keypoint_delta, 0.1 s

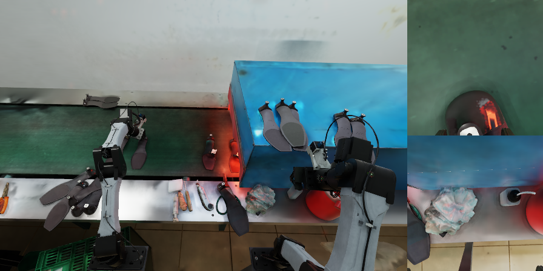R 360 542 294, 1 88 47, 100 0 -4, 92. L -360 831 732, 15 87 47, 95 1 -31, 41. Camera 856, 2 75 67, 100 -2 0

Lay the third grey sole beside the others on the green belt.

R500500500500500500500499500 L482424454494503505480515470
